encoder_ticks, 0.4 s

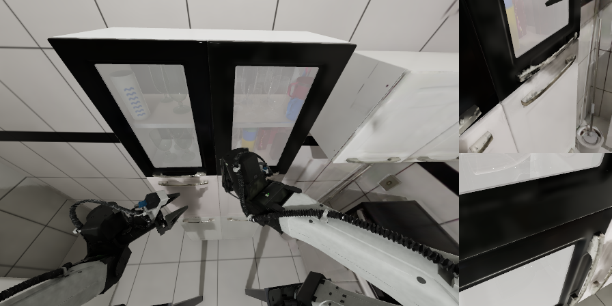R joints 35 76 48 -1 18 105, 361 -48 206, 86 23 -46, -47 -3 -88, 46. L joints 3 74 10 47 57 21, 275 113 133, 56 -81 -17, -83 -55 -11, 51. Camera 54 -21 582, 69 -9 -72, -11 -99 2
2447,2913,2599,2032,2247,3244,46,2083,2894,2164,2578,2695,2290,51

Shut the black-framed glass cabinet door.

done
